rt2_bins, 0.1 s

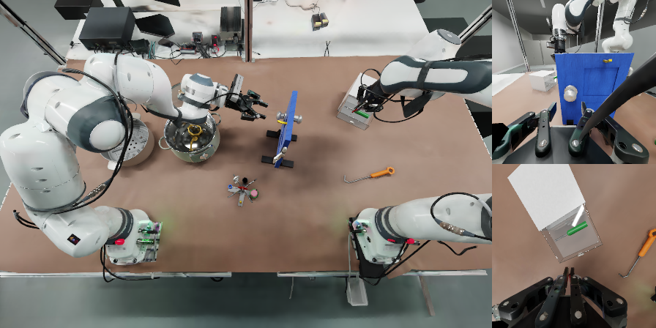R 470 -463 211, 7 17 -98, -84 -52 -15, 5. L 463 -57 205, -20 -94 -28, -98 21 0, 56. Camera -51 22 935, 35 1 -94, 0 -100 -1

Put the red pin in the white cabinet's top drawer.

0 130 124 125 122 128 141 254 128 128 128 128 128 128 88
